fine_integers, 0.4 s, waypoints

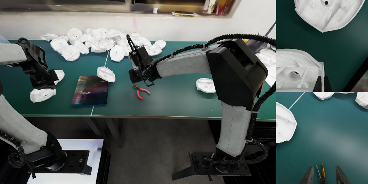R 407 24 83, 62 32 -72, 47 -88 1, 37. L 328 449 70, 20 14 -97, 55 -83 0, 5. Camera -86 3 563, 62 1 -79, 1 -100 0
40738,2442,8258,-26809,-6754,-10849,3673,32828,44900,7005,-29181,-8765,-3646,467

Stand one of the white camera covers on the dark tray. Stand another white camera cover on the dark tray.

40143,-3635,10677,-27054,-5255,-11361,3820,32779,43027,9202,-29468,-7714,-3877,0
